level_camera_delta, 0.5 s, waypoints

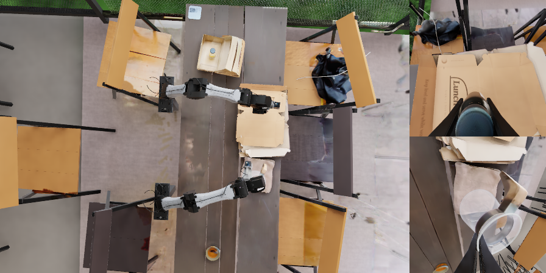R 249 1800 -184, 32 95 -1, 95 -32 -3, 5. L 346 1860 221, 59 80 -10, -15 -1 -99, 40. Camera 1987, 0 100 3, 100 0 0

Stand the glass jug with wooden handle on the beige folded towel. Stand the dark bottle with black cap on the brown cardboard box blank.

R504553519500498505495 L490545397500521495488
